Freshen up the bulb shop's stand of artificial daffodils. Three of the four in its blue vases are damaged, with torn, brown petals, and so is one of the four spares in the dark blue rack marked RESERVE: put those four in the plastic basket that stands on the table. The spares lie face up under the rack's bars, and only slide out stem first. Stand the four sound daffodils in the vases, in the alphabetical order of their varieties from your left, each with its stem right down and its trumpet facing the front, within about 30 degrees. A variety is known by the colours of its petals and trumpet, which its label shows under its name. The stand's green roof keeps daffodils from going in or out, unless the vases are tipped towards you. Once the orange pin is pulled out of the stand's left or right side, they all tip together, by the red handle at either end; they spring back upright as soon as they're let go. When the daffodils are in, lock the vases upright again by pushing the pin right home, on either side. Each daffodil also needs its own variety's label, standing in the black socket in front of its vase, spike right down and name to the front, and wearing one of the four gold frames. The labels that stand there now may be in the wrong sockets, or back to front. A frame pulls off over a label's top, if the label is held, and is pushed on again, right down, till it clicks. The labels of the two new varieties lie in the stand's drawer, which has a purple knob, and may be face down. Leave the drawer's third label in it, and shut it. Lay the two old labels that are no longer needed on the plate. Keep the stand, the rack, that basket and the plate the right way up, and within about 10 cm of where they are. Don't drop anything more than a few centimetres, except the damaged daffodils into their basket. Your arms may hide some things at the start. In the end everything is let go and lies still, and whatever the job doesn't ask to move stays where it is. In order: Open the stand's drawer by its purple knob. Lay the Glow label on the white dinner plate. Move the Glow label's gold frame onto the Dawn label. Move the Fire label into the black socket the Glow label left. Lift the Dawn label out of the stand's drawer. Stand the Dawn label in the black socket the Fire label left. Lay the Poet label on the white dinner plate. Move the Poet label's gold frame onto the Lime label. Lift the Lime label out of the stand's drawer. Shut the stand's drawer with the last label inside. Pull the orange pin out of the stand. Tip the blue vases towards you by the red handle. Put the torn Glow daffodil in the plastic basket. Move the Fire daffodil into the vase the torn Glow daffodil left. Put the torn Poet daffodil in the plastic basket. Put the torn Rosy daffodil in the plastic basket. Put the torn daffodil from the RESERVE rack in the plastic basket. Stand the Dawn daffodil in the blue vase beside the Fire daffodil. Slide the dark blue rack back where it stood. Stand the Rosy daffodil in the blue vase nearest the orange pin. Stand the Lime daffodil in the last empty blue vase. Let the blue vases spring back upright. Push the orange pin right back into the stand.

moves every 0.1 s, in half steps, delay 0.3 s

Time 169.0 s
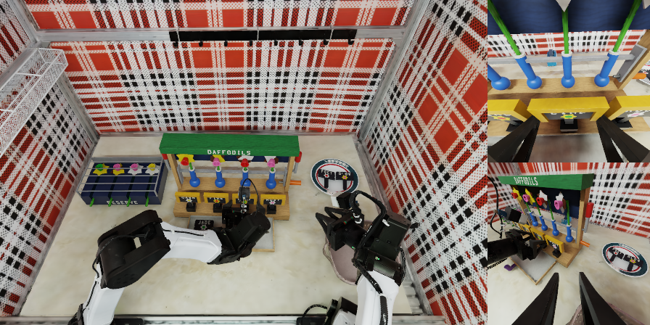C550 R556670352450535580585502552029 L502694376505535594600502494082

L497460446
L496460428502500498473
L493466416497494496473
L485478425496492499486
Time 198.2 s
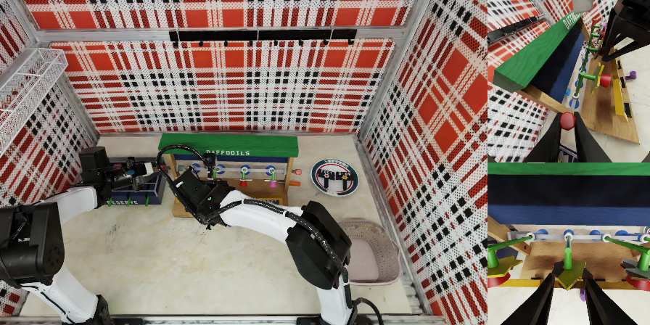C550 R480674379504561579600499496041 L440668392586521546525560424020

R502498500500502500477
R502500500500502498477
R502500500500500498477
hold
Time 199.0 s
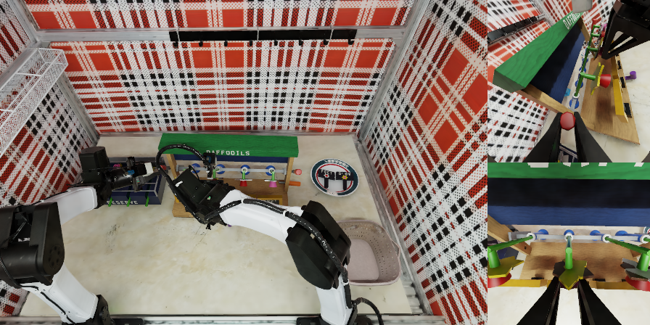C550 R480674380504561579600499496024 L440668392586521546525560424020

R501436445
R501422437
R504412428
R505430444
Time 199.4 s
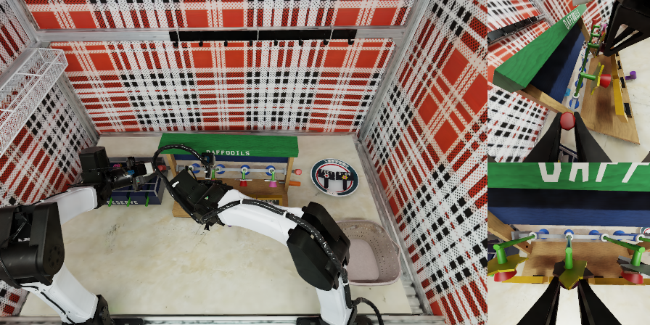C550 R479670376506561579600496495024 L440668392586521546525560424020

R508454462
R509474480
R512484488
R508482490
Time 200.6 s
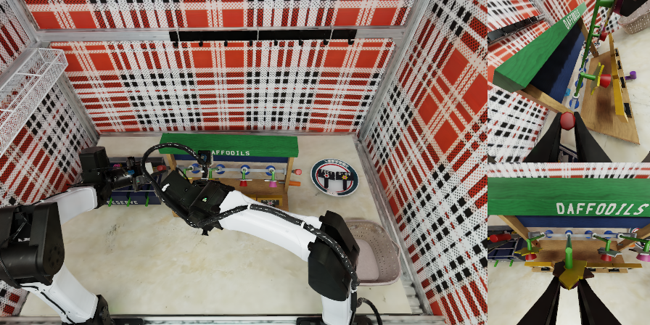C550 R480659368504561579600499496024 L440668392586521546525560424020

R500506500
R500506500
R500506500
R500506500
R500506500
R500506500
R500506500
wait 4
R497494462
R495488422
R506500393
R525508386500502498490
R576498401499510494490
R607482416499514492490
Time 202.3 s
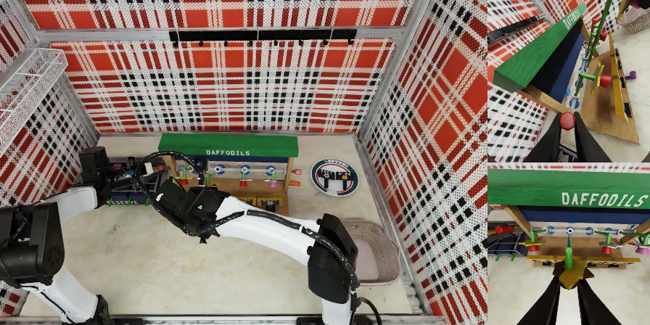C550 R476660358503561579600496499024 L440668392586521546525560424020

R639472433498516490490
R654472443496516487490
R665480455495518483490
R666490465494520479490
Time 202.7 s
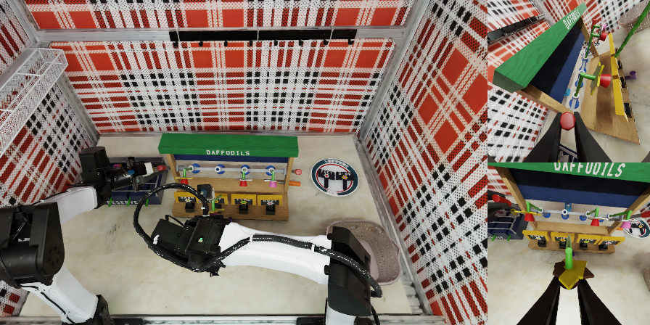C550 R488662342508562578600492497024 L440668392586521546525560424020

R667500471492522477490
R668506475492522475490
R670510476490526477490
R670512476488528478490
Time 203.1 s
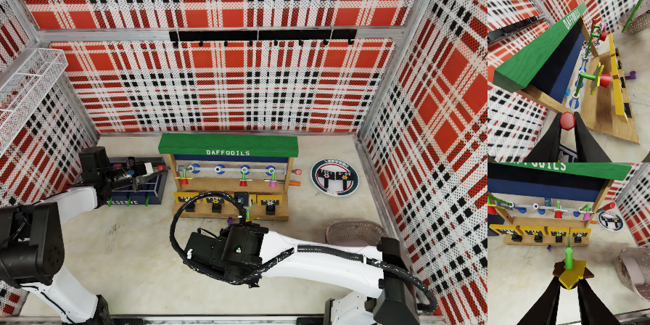C550 R511660336518563575598485490024 L440668392586521546525560424020

R666516473486530478490
R663522470484532478490
R663528466482536481490
R660532462480540481490
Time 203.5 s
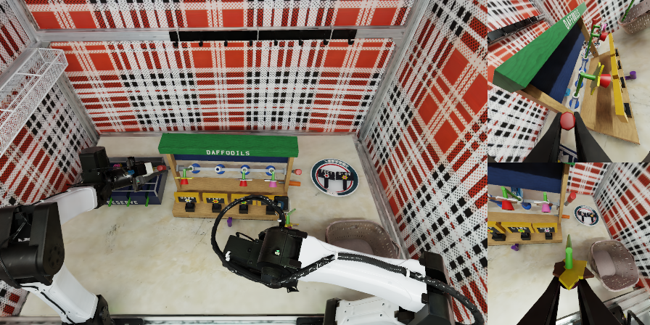C550 R536662333533563570594476477024 L440668392586521546525560424020

R657532458477548484490
R651532457475554486490
R598522467480536489490
R542512483485512495490
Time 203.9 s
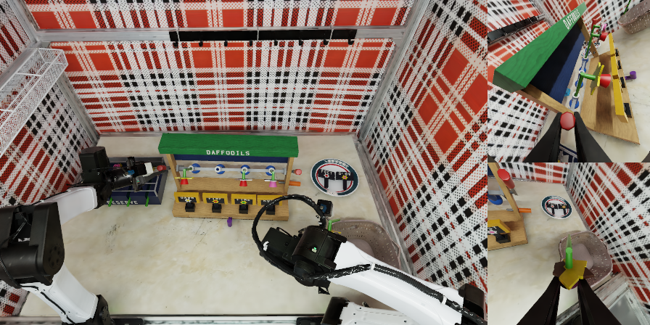C550 R562666329554563556584469455024 L440668392586521546525560424020

R501506496489494498490
R500506498490496500490
R499504496492498501490
R501504494492498501490
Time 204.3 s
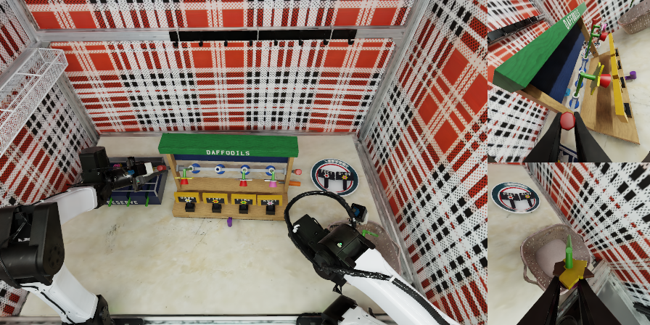C550 R575668326564564543574464443024 L440668392586521546525560424020

R501504494494500501490
R501504496
R501502496
hold
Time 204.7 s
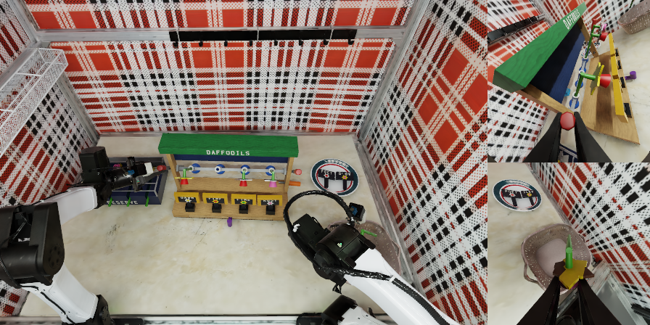C550 R575668326563565542575462446024 L440668392586521546525560424020

hold
hold
hold
hold
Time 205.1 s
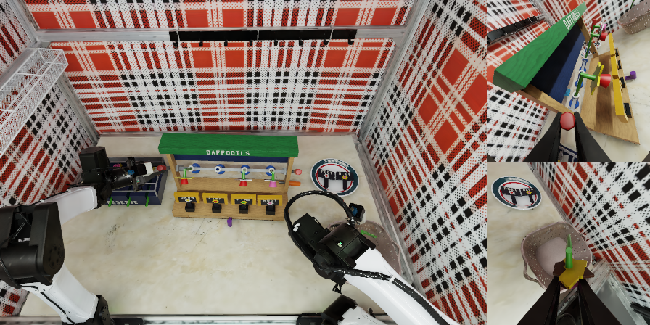C550 R575669326563565542575462446024 L440668392586521546525560424020

hold
hold
hold
R500498502500500500521
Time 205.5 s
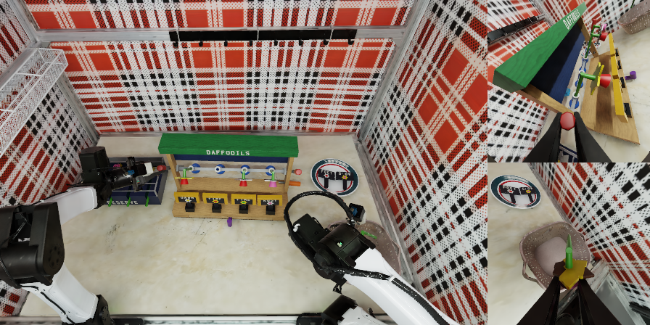C550 R575669325564565541575461446024 L440668392586521546525560424020

R500498502502500500521
R500498502502500500518
hold
hold
hold
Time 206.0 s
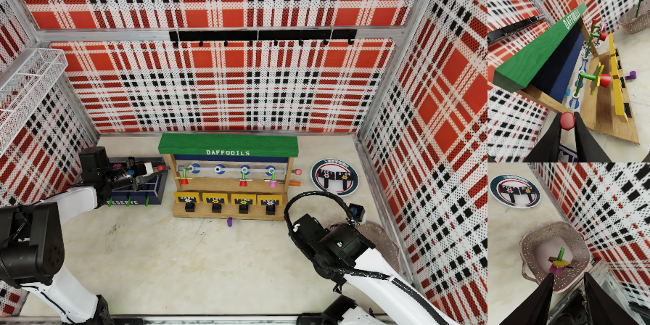C550 R575669325564565541575461446043 L440668392586521546525560424020

hold
hold
R477492522503496504500
R457484542505490505500
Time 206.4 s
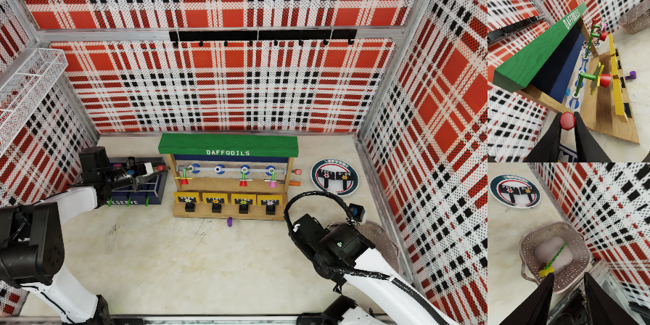C550 R575669325564565541575461446043 L440668392586521546525560424020

R437478560508486509500
R442482553510488508500
R440484551510488510500
R436484552510486512500
R425480560511484514500
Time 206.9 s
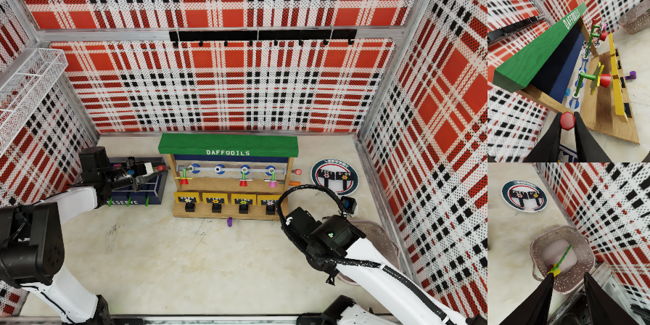C550 R568666332562565544577462449043 L440668392586521546525560424020

R439484547508488511500
R433488546508486511500
R427490547506486511500
R416488555508484513500
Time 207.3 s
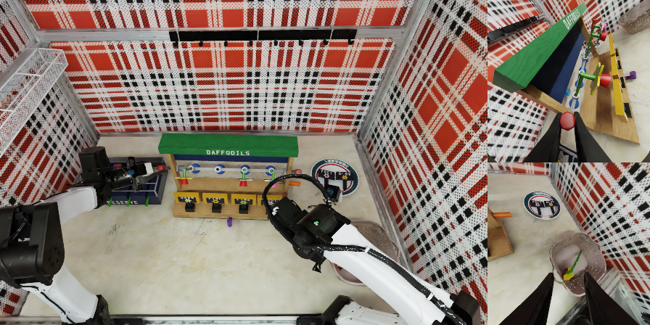C550 R560664339557565550581467452043 L440668392586521546525560424020

R433490544506488511500
R430492541506486513500
R424492542506484513500
R409492548506482513500
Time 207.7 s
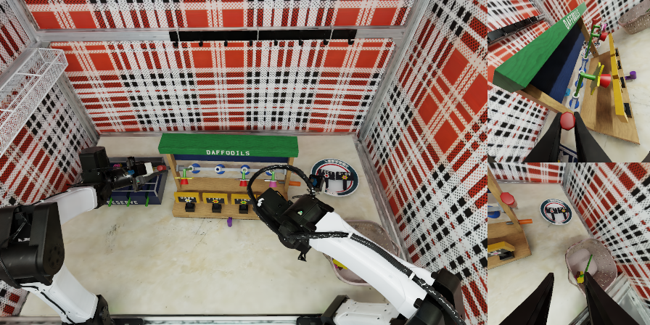C550 R550663346552565555585471455043 L440668392586521546525560424020

R424496540504486511500
R423498538504486511500
R419498536504486513500
R404496543507482515500
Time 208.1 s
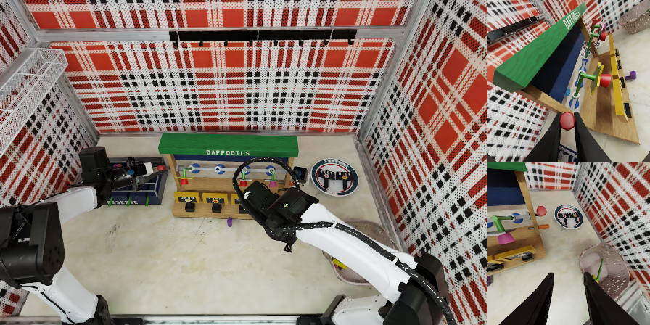C550 R540662352546565560588475460043 L440668392586521546525560424020

R421498534504486513500
R418500531504486513500
R414500531504484513500
R399502536506482513500
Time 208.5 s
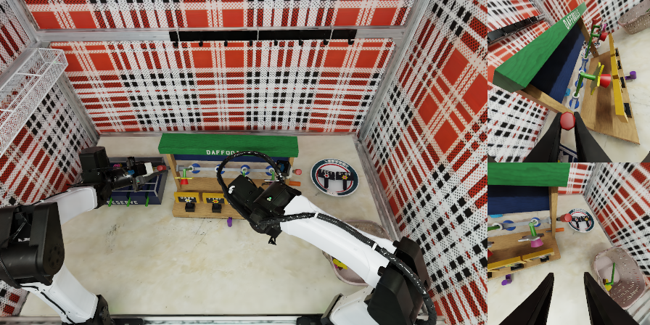C550 R530662358540565564591479464043 L440668392586521546525560424020

R418504529504486511500
R415504527504486511500
R411504526504484513500 L501500496
R395504528505482515500
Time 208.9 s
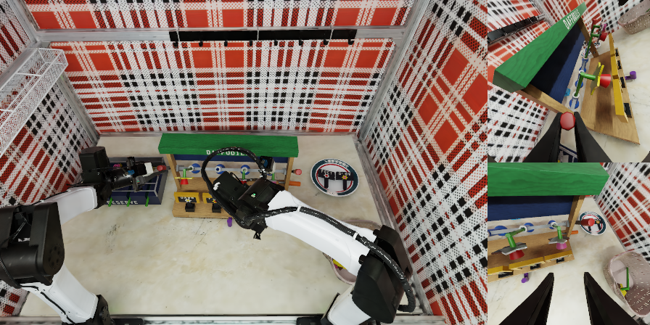C550 R519662362535565568593483469043 L440668392586521546525560424020

R412506521504484513500
R412508519504484513500
R408508518504484513500
R392508523505482515500
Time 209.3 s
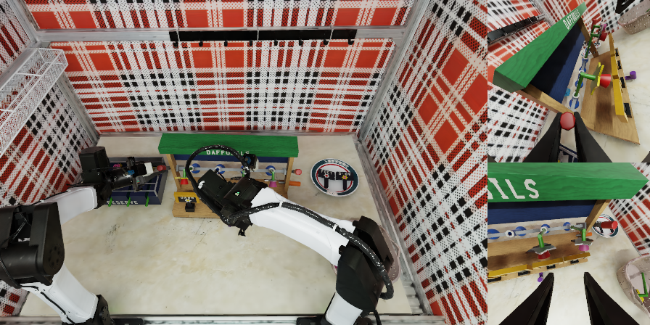C550 R507663366528565571596487474043 L440668392586521546525560424020

R408508518504486513500
R409512514504484511500
R407512512504484513500
R391514513505482515500
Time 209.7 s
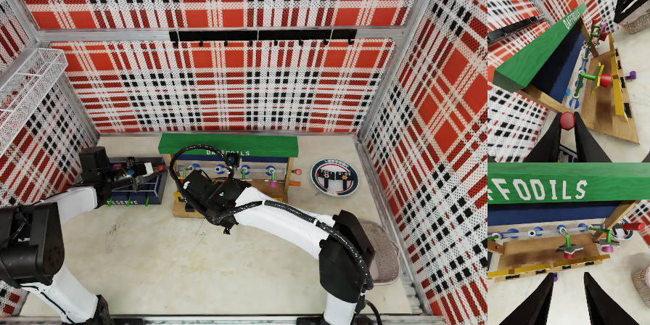C550 R496665369522564574597491479043 L440668392586521546525560424020

R408512510504484513500
R408514506504484513500
R405514504504484513500
R393514504505482515500
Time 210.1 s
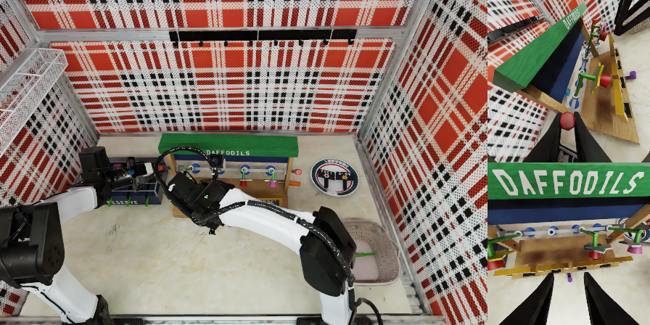C550 R484667370515563576599495485043 L440668392586521546525560424020

R407516502504484513500
R417516500502486512500
R427512501502488512500
R429508500502488512500
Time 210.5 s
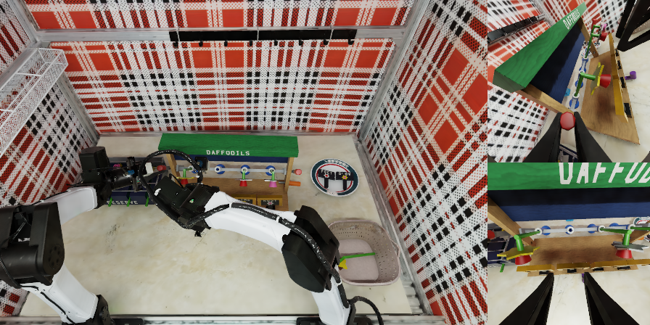C550 R473670371509562578599499490043 L440668392586521546525560424020

R435510497502488510500
R442510496502488510500
R447510497501488508500
R453508498501490508500
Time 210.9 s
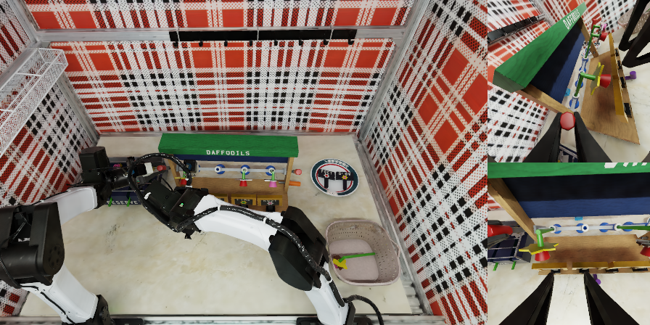C550 R466672371505561579600501493043 L440668392586521546525560424020

R453508498501490508500
R453508496501490508500
R453508496501490508500
R457506495501490508500
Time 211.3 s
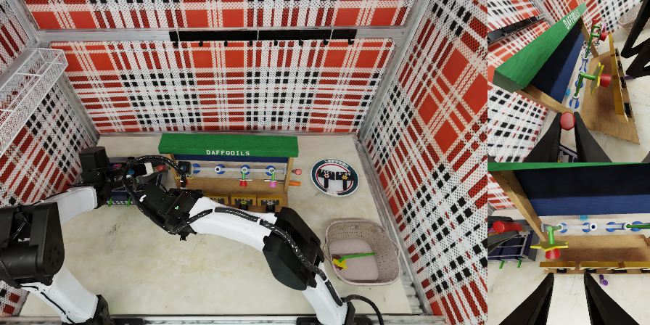C550 R463673371502560580600503495043 L440668392586521546525560424020

R463504496499492506500
R469502497499492506500
R471502497499492506500
R475506496499494504500
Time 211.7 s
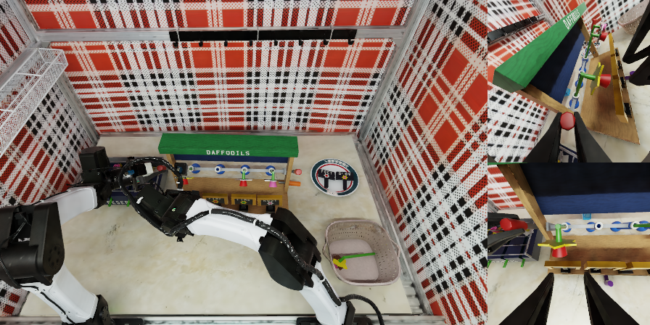C550 R460673371501560580600504496043 L440668392586521546525560424020

R475506496499494504500
R477506496499494504500
R483504497
R490500500
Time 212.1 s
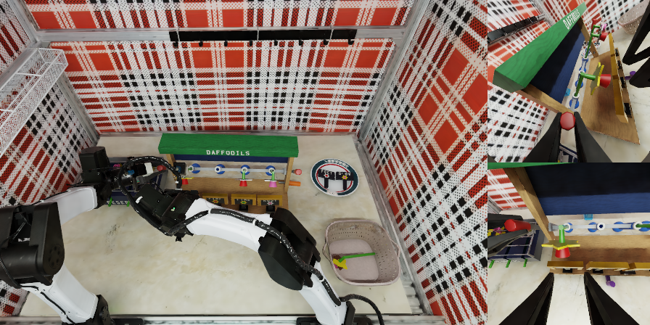C550 R459673371499560580600505497043 L440668392586521546525560424020

R496498501
hold
hold
hold
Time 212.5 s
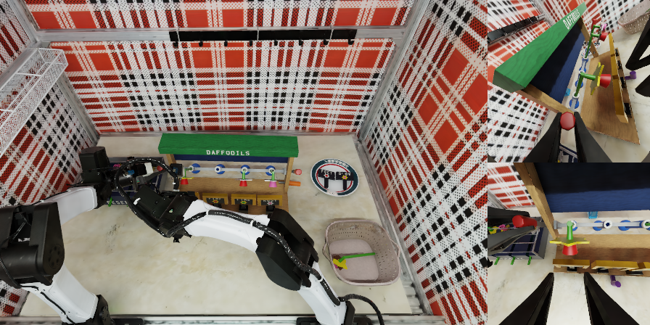C550 R457674371496561580600506500043 L440668392586521546525560424020

R505494517
R507490531
R511486541
R515490538
R514498536
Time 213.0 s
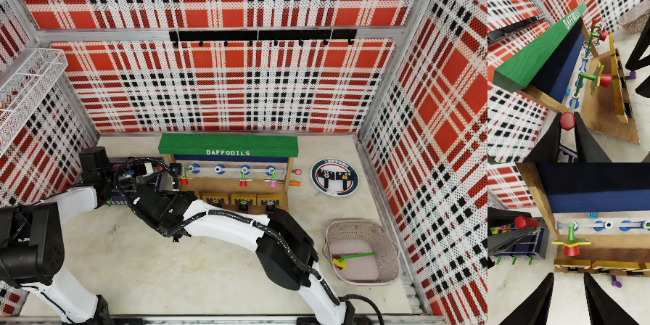C550 R456673371495560580600507501043 L440668392586521546525560424020

R509506529
R505508528
R506508521
R508506521
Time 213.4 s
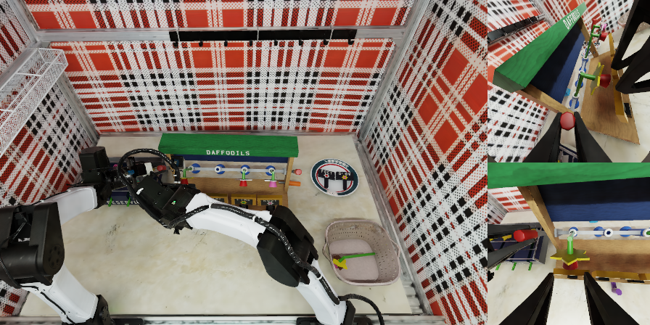C550 R457672376496560580600507500043 L440668392586521546525560424020

R508506521
R506508523
R506510523
R507508519
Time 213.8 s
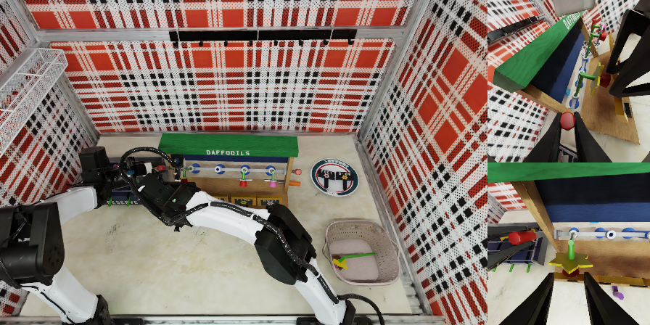C550 R457673378495560579600506501043 L440668392586521546525560424020

R506502513
R508498511
R508498511
R508498511
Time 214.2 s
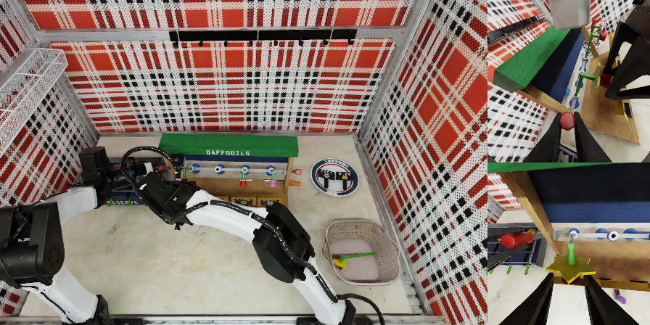C550 R457675379496561579600506501043 L440668392586521546525560424020

R508498509
R505500505
hold
hold
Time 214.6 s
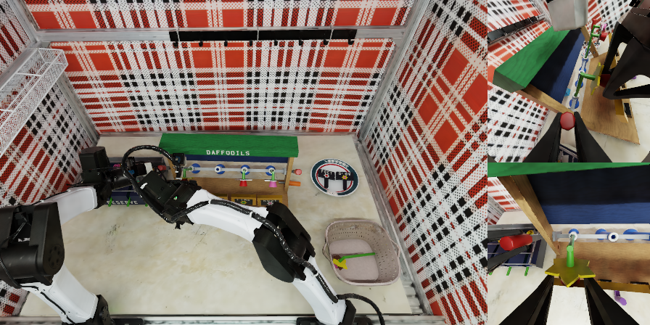C550 R457675381496561579600506500043 L440668392586521546525560424020

hold
R500500498500500500460
R500500498500500500460
R500500498500500500477
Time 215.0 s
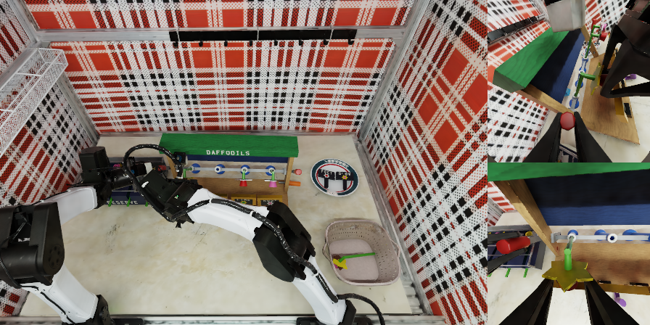C550 R457674381496560580600506500043 L440668392586521546525560424020

R500500498500500500477
R500500498500500500477
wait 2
R499484484
R496468468
R498448456
R498432441
R499418433
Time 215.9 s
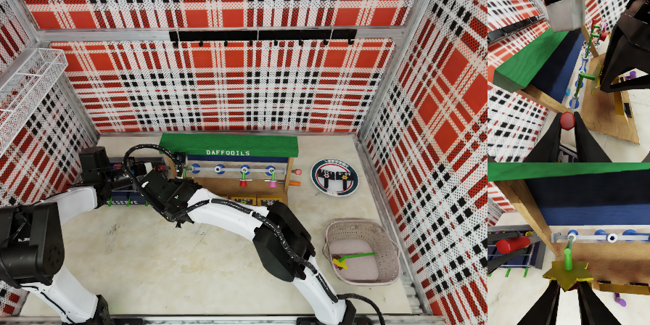C550 R457674381496561579600506500024 L440668392586521546525560424020

R499408427
R502422441
R505442457
R505460473
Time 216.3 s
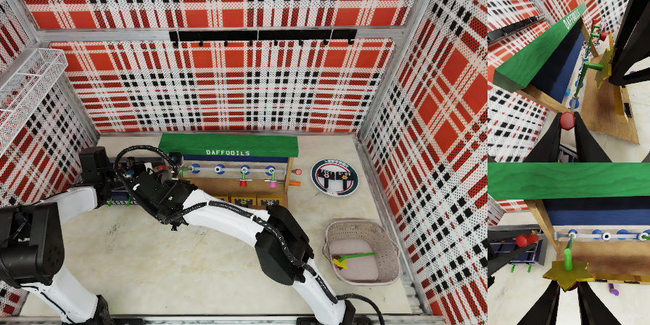C550 R456667374499560580600504499024 L440668392586522546525560424020

R507468483
R508468488
R508468490
R507468491
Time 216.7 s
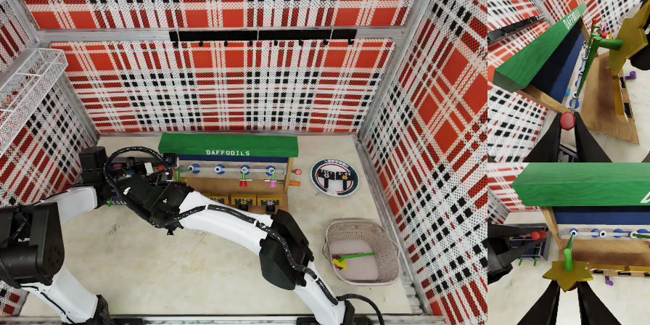C550 R456664370498561579600503500024 L440668392586522546525560424020

R503472493
R501484496
hold
R500508500
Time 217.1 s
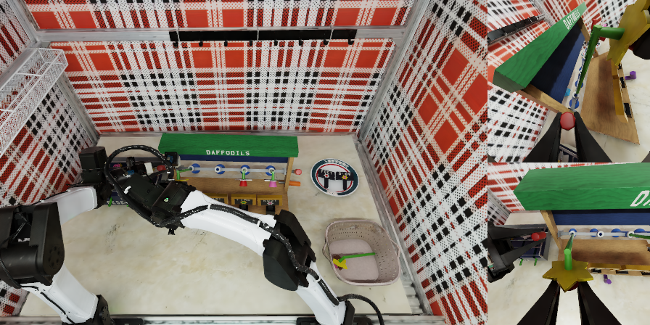C550 R457660369497561580600506499024 L440668392586522546525560424020

R500510500
R500510500
R498510500
R500508500
R498508500
R498508500
R500508500
R500508502
R500508502
R500508502
R500508502
R500508502
R500508502
R500508500
R530510495497500496490
R557512490495502497490
R557500490
R555464490502502512490
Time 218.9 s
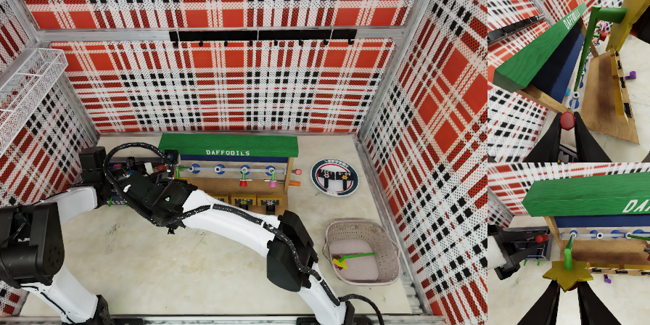C550 R457661369497561579600506500024 L440668392586522546525560424020

R552446495505502519490
R556456492503502518490
R534462498503500516490
R526470499502500514490
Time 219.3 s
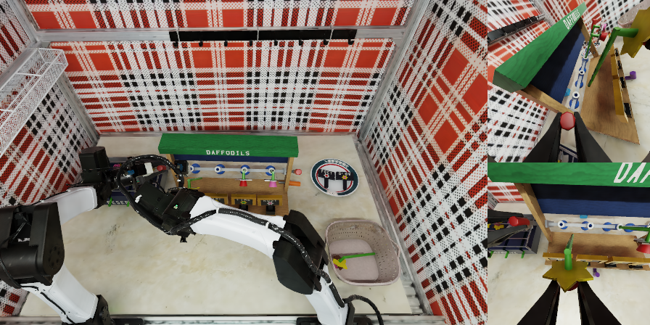C550 R467666365501564577600499499024 L440668392586522546525560424020

R522476500502500512490
R526478498502500510490
R524470500502500510490
R522466500504500511490
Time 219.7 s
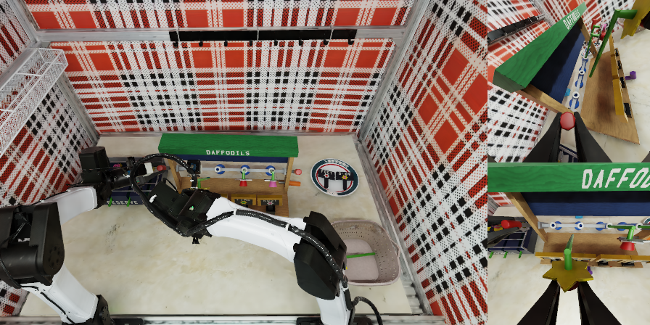C550 R473666363500564577600501499024 L440668392586522546525560424020

R520468501504500510490
R522472500504500510490
R520472501502500510490
R517472503501500508490
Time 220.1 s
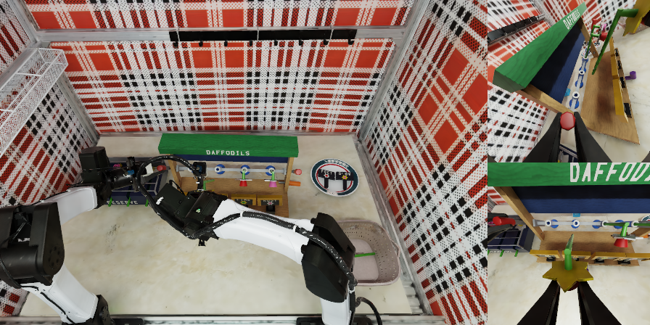C550 R476665362500564577600502498024 L440668392586522546525560424020

R511470504504500510490
R507472505503498508490
R507474503503498508490
R505472505503498508490
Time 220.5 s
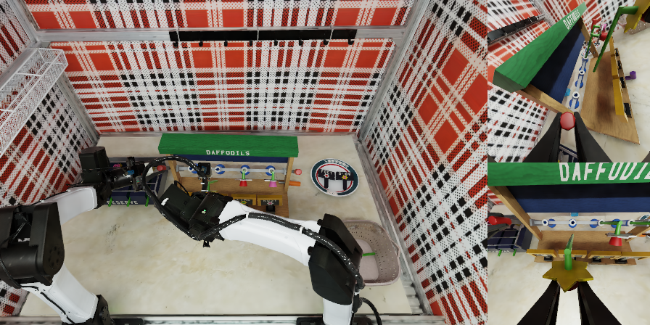C550 R478665362500565576600503498024 L440668392586522546525560424020

R505470505503500508490
R505472505503500508490
R500482502
R498492502
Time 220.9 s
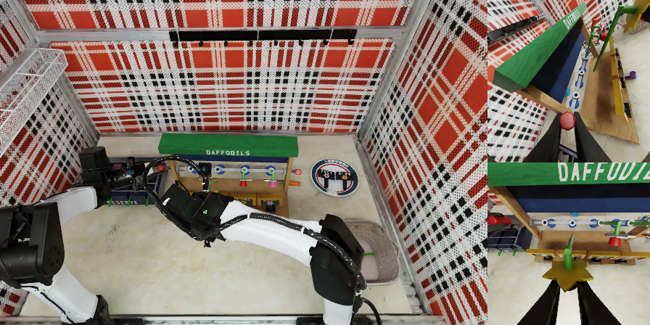C550 R479664362499564577600504498024 L440668392586522546525560424020

hold
hold
hold
hold
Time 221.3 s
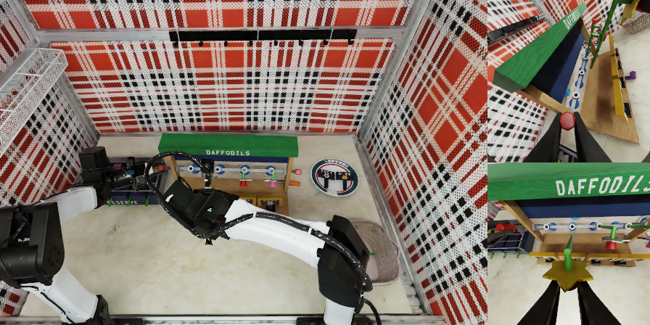C550 R479662362497563577600506499024 L440668392586522546525560424020

R502494512500500502490
R504488522499498504490
R505484528
R501482520
R495484515501496506490
R492488514
R495490517
